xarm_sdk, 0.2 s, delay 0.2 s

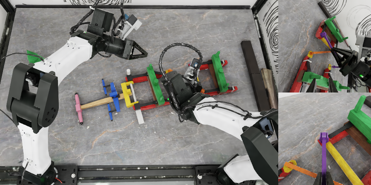R 347 -195 79, 75 -31 -59, -39 -92 -1, 7. L 414 -26 148, -3 -91 -42, -57 -33 75, 17. Camera -7 5 853, 36 -2 -93, -1 -100 2
right.set_servo_cartesian([347.1, -195.5, 78.7, -179.5, -53.9, -23.1])
right.set_gripper_position(60)
left.set_servo_cartesian([413.6, -25.5, 147.8, 119.5, -30.6, -17.8])
left.set_gripper_position(161)

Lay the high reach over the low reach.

right.set_servo_cartesian([348.3, -193.7, 78.1, -179.2, -54.1, -23.9])
right.set_gripper_position(0)
left.set_servo_cartesian([413.7, -25.5, 147.6, 119.6, -30.5, -17.7])
left.set_gripper_position(160)
